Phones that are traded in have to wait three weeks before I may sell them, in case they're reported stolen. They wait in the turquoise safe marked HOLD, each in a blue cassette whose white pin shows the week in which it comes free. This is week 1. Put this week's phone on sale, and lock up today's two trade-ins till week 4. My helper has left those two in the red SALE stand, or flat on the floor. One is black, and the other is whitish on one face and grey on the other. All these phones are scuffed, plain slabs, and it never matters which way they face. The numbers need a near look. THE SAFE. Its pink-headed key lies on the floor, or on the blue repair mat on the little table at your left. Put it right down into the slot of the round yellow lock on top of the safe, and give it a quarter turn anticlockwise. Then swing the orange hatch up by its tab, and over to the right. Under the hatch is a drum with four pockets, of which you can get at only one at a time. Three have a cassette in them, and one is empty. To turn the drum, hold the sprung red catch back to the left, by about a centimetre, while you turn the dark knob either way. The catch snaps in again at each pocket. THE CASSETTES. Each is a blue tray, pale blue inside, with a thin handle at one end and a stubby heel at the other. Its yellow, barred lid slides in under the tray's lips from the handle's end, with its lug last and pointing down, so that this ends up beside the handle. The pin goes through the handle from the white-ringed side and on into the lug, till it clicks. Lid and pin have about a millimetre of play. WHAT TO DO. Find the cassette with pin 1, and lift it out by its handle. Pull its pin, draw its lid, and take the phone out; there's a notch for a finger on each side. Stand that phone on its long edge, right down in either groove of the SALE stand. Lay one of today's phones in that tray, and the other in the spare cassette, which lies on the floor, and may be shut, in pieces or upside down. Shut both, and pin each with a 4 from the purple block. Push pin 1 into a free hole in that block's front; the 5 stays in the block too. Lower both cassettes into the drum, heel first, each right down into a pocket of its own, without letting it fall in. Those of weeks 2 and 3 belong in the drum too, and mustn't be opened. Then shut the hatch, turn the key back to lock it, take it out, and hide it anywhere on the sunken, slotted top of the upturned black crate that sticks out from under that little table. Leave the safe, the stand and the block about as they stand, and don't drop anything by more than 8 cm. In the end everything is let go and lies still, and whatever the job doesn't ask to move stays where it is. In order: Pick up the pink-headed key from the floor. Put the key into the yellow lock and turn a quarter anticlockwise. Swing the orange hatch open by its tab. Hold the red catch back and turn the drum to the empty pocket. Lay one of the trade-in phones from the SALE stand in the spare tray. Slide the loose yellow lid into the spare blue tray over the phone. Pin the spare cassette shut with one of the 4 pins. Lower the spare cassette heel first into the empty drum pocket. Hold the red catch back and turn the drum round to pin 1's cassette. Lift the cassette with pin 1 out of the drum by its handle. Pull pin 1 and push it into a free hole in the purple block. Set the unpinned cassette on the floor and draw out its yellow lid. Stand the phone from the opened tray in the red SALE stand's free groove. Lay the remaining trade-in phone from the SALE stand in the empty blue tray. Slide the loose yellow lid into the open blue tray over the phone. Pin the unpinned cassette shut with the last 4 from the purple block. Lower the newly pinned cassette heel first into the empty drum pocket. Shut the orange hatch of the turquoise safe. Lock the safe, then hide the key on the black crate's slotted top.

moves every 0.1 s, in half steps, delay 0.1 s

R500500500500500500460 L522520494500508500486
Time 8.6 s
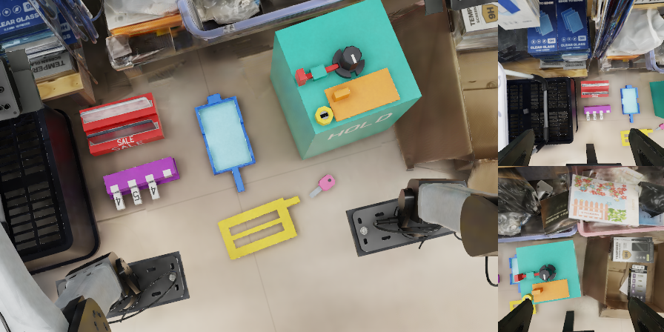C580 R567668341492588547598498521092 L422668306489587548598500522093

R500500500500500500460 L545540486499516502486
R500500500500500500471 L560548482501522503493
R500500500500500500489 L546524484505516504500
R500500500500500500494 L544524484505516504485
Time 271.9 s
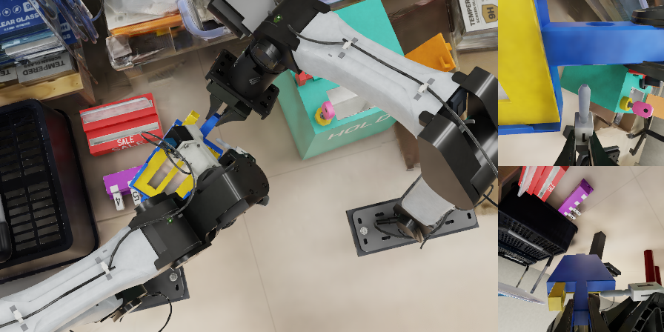C580 R487711304448577463580529448014 L500721288533577554559438552013

R558492492497506503490 L523434460492500508490
R568486492498508504490 L529444471494498508490
R568466492504508512490 L529452471492498510490
R567458489504506517490 L525456467488500514490
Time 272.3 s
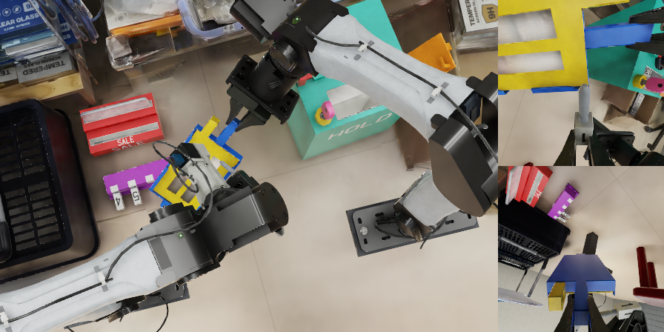C580 R495713303449577462579525444014 L502716279528585546567449554013

R564464488500506515490 L525458471488500512490
R565468484500504515490 L514462478488504508490
R568470483499504517490 L495468476484508508490
R563472485500504515490 L490470478482510506490
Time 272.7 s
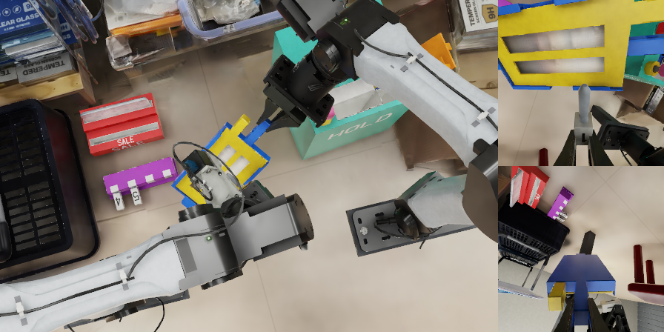C580 R508709301445575464575527440014 L503713273519591537574462556013

R532476492502500516490 L471474486481516503490
R507482494505498515490 L449478492478520502490
R497486492502498512490 L446478495480522500490
R497488492501500509490 L441482495482526497490
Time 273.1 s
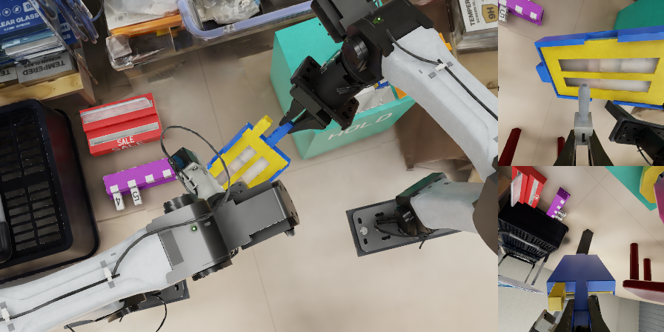C580 R514708300442574465574529439014 L495711270515596526578473556013

R498486495499500508490 L431492495481530499490
R498486495499500508490 L420498495480532500490
R497488497500500506490 L443500491485530500490
R497492497 L446504490483534499490
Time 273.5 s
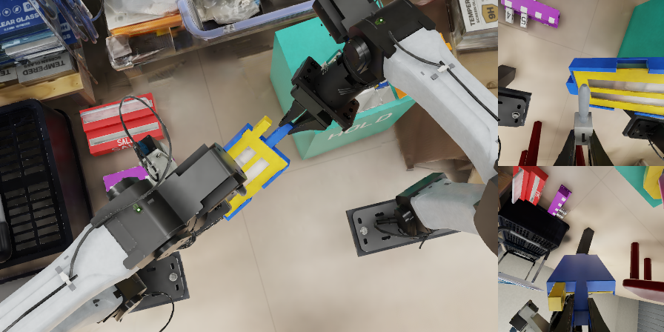C580 R514707300441572465573531440014 L483710271516598514582479554013

R499496497 L437510491480534500490
L428512491480534500490
L433524494481536499490
L437536495481538499490
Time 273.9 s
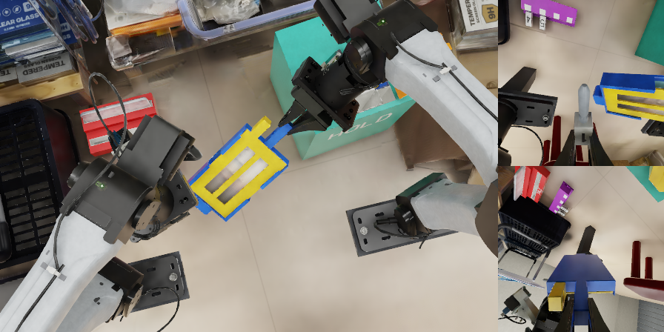C580 R514706300439571465573532440014 L471712271515599502586486549013

L451536493483534499490
L463546491483532499490
L466558492483528499490
L470558494483522499490
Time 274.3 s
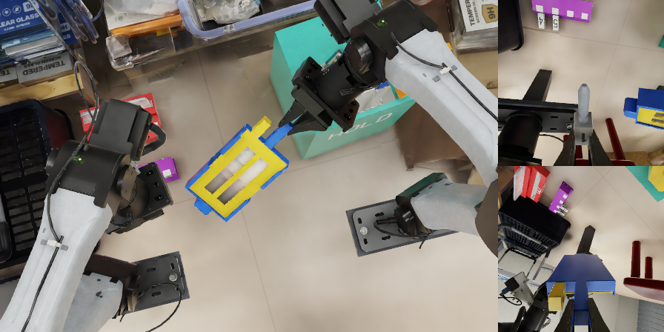C580 R514706300440571465573532440014 L462720270513599490591492541013

L481564499487518501490
L487570499488514504490
L489580495487510505490
L490552494490506504490
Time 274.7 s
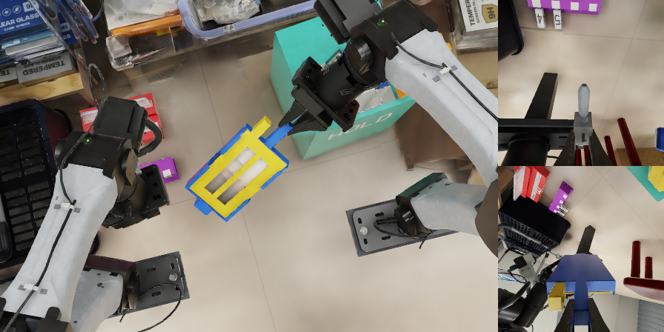C580 R514706300440571465573532440014 L460732271512597481594495534013

L490552494489506506490
L491562501491504507490
L491580496485504509490
L489558491488504508490
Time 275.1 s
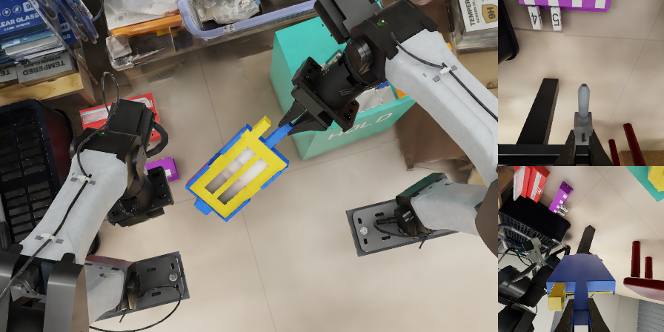C580 R514706300440571465573532439014 L460743271510596476595498533013

L490558494488504508490
L492566499490504509490
L492580494485506509490
L490556487488504508490
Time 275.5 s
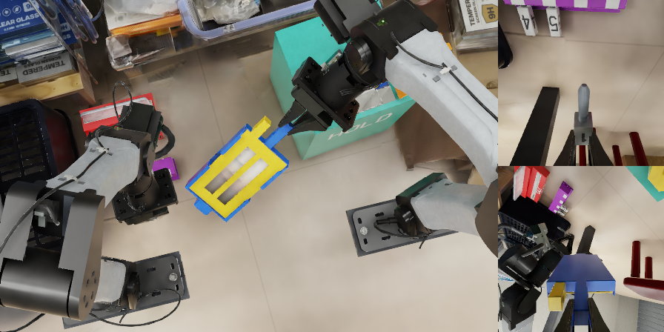C580 R514706300440571465573532439014 L459755271507595470595503531013

L490556492488504508490
L492564499490504509490
L492572499488504508490
L492552503491504507490
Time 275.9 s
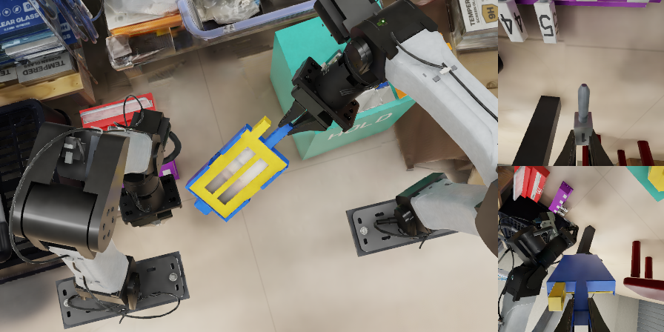C580 R514706300440571465573532439014 L459767269504593463595507529013

L495542517498502506490
L497538529
L496538526
L493532521
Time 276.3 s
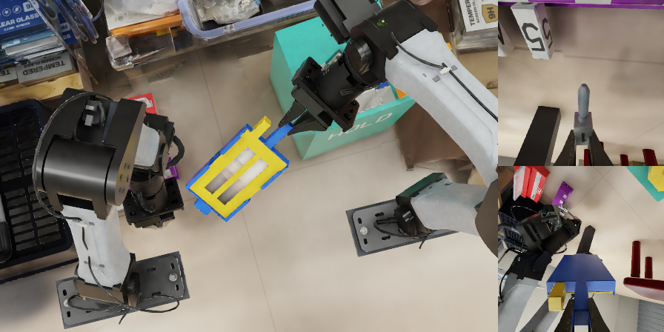C580 R514706300440571465573532439014 L458775269502592460595510529013

L494522519
L494518524
L493516527506502500490
L492516529507502499490
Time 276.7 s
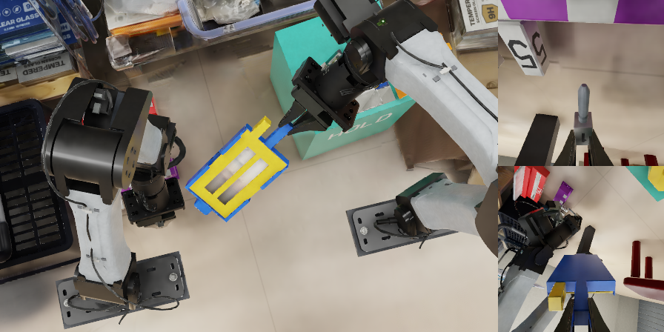C580 R514706300440571465573532439014 L458778269502592460595511528013

L491516527507502499490
L491516527507500499490
L493514523
L492508518
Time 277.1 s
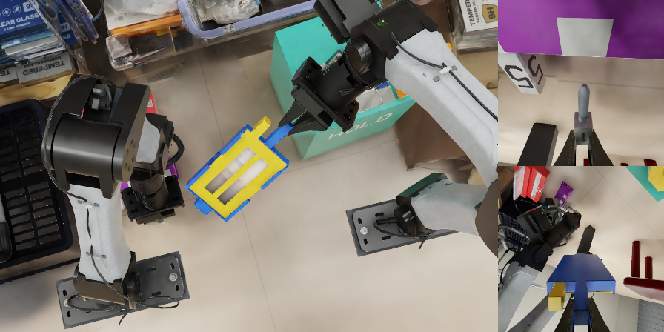C580 R514706300440571465573532439014 L458780271503593462595508529013

L493504517
L495504517
L495504517
L495504517
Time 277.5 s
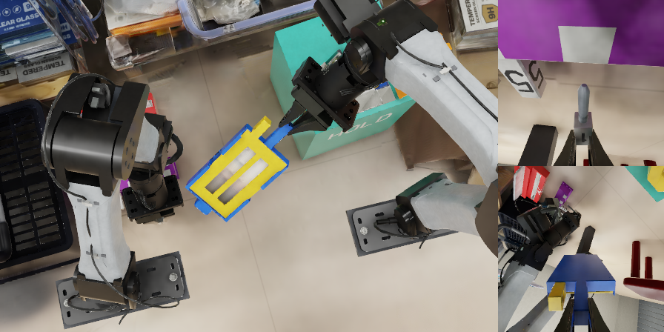C580 R514706300440572465573532439014 L458781272503593463595508529013

L495502513
L495502507
L497502503
hold
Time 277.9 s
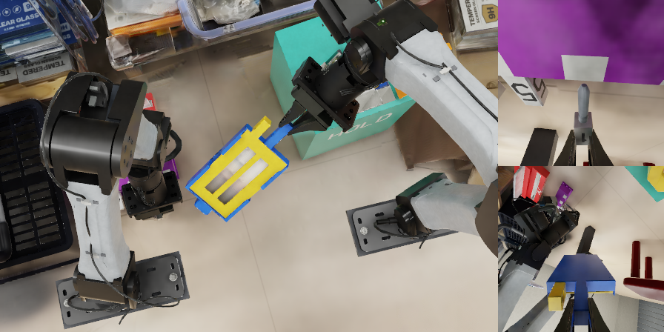C580 R514706300440572465573532439014 L457781273503593464595508529013

hold
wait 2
L500500504503500499509
L499502508
L498502510505500498500
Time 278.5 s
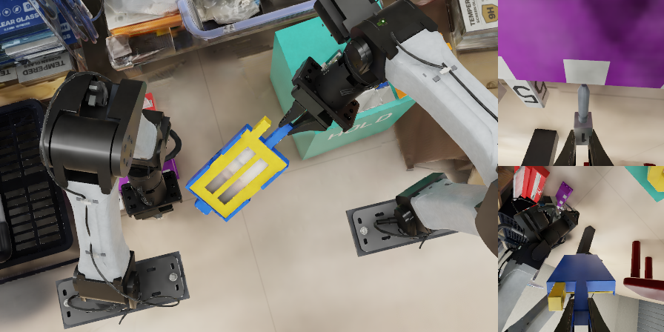C580 R514706300440572465573532439014 L457781274503593464596508529014

L497504512
L498502510505500498500
L498502510
L498502510505500498500
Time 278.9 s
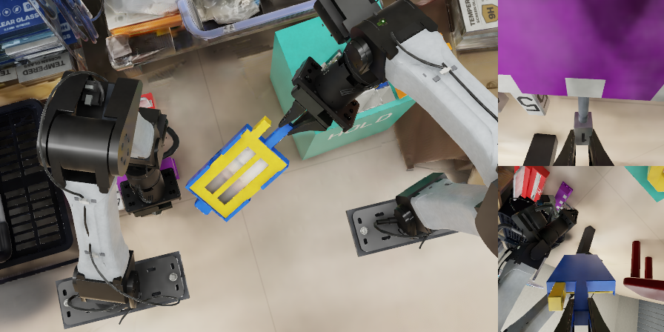C580 R514706300440572465573532439014 L456782276504594467595506529014

L497502512
L497502512505500498500
L497502512
L497504512507500499500
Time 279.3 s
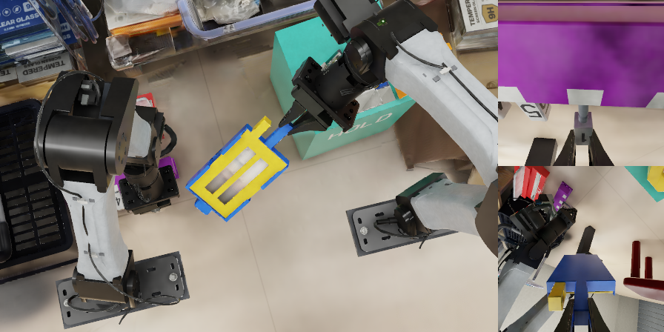C580 R514706300440572465573532439014 L456782277505595469595505529014

L499504513507500499500
L499502508
hold
hold
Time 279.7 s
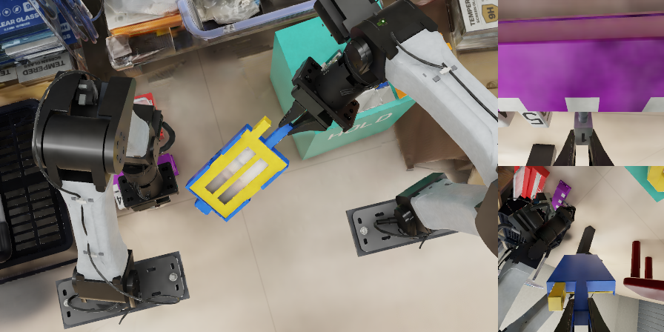C580 R514706300440572465573532439014 L456783279505596472595503530014

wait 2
L503500499499494502500
L503500499501490503500
L504500500500488504500
L505500498500486504500
L504498495498488504500
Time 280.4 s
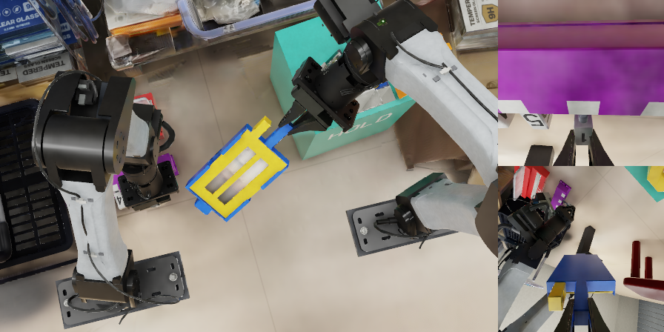C580 R514706300440572465573532439014 L456783280506596473595504532014

L504498495498490504500
L504498495499494502500
L504498495
L504498495
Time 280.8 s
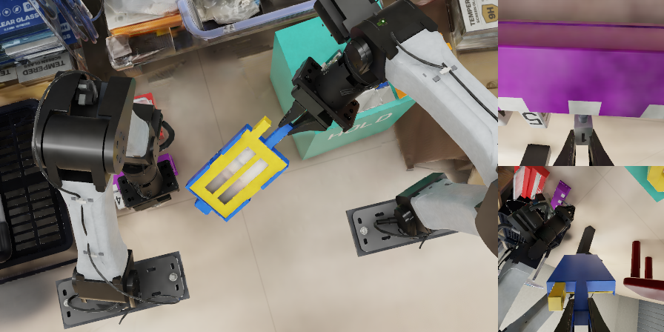C580 R514706300440572465573532439014 L456783280506596473593505536014

L504498495
L502498494
L502498494
L502498494
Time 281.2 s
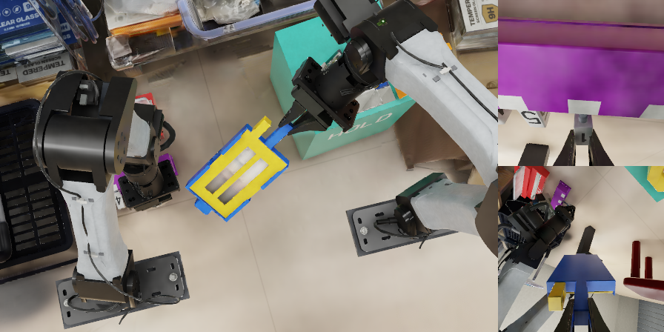C580 R514706300440572465573532439014 L456783280505596473593505537014

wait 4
L498500504501502498500
L497500507503504497500
L495502511503506497500
L495502513506506496500
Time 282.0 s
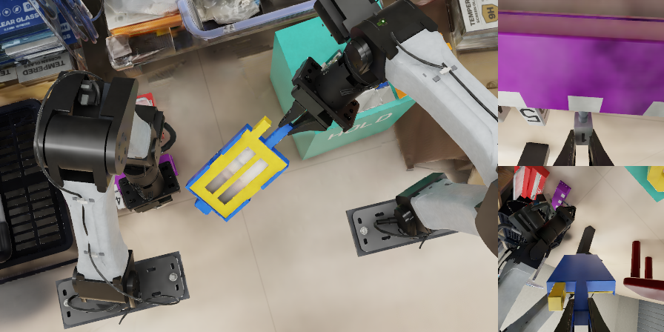C580 R514706300440572465573532439014 L456783279505596473593505537014

L493502517506504496500
L493502517506504496500
L495500513505504498500
L497500512
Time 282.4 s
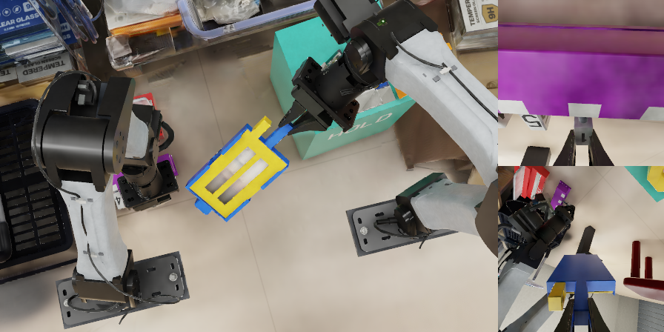C580 R514706300440572465573532439014 L456784281506597475593504535014

L496500509
L496500509
L497500507
L497500507
L497500507
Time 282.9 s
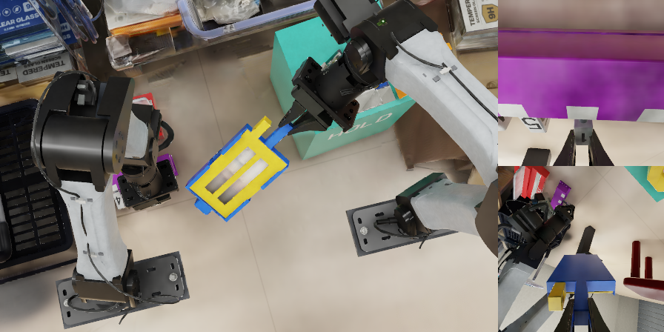C580 R514706300440572465573532439014 L455784281506597476594503535014

L498500506
L500500506
L500500504
L500500504
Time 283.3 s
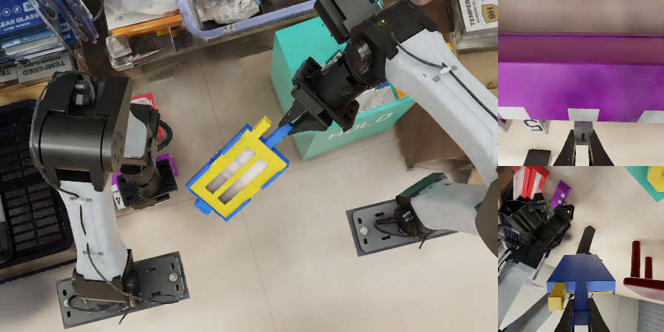C580 R514706300440572465573532439014 L455784281506597476594503534014

L500500504
L500500504
L500500504
L500500504
L500500504
hold
hold
L500500504
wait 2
L500500506
L499500508503498499500
L497502512504498500500
L498502510505498498500
L496502509
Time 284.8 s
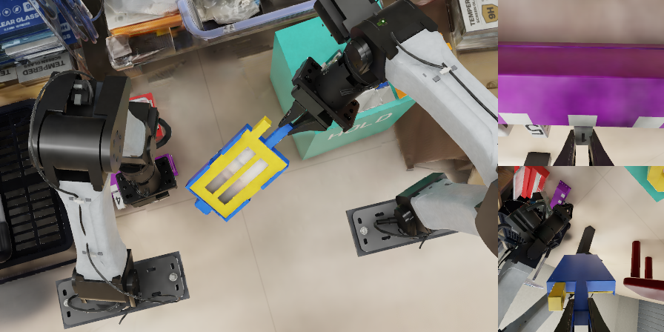C580 R514706300440572465573532439014 L455784283506597478594502535014

L496502509505500498500
L500500506
hold
hold
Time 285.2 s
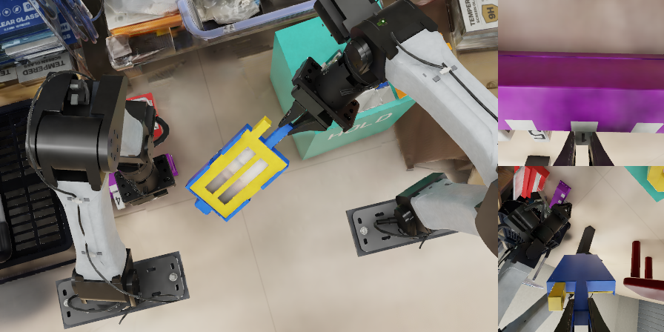C580 R514706300440572465573532439014 L454784284507598480593501535014

hold
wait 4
L500500500
L499500502
L498502504503500499500
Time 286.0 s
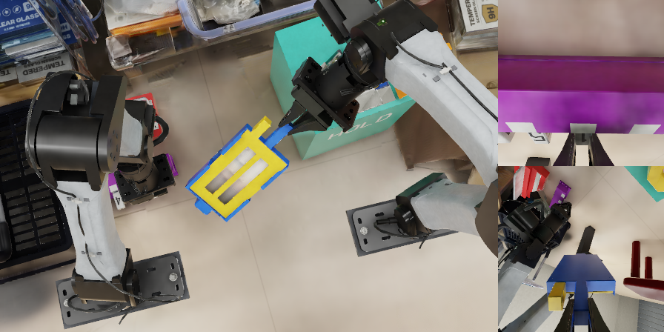C580 R514706300440572465573532439014 L454784285507598480594500535014

L497502507
L498502506
L498502506
L498502506
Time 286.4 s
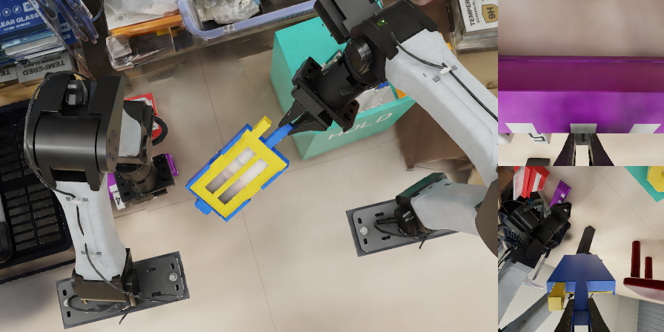C580 R514706300440572465573532439014 L454784285508598481594499535014

L498502506
L498502506
L498502506
L498502506
L498502506
L498502506502500501514
L498502506502500501512
L499500497499500502506
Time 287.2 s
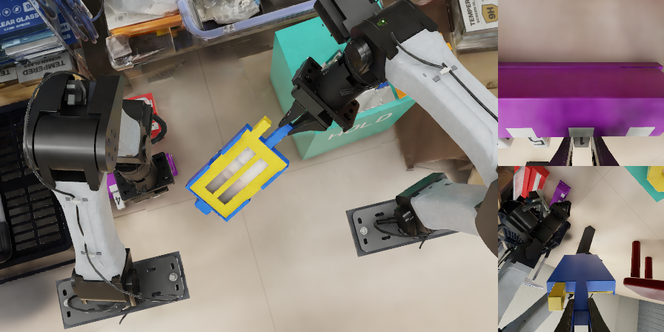C580 R514706300440572465573532439014 L454785286508598483594498535023

L499500493
L499500493
L500500494
L500500494
L500500494
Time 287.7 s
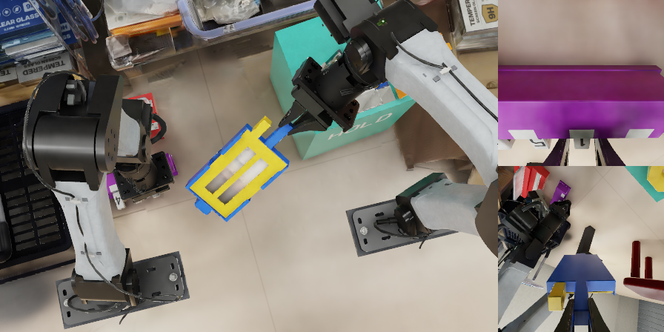C580 R514706300440572465573532439014 L454785286508598483594499535026

L500500496
L500500496
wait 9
L501492498
L501482498
L500470500
L499464502
L500456506501494498500
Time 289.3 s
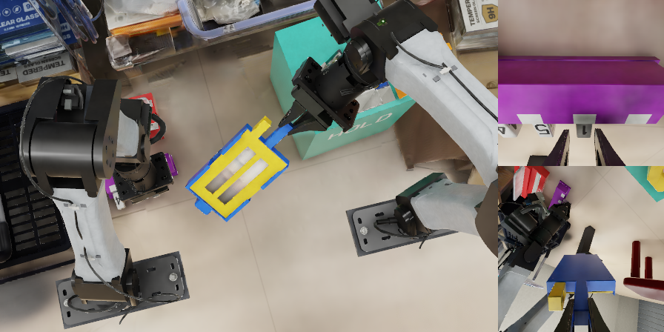C580 R514706300440572465573532439014 L454782286507598482594499535026

L500446506501490498500
L499438517505476493500
L499432528510462491500
L498430532510452487500
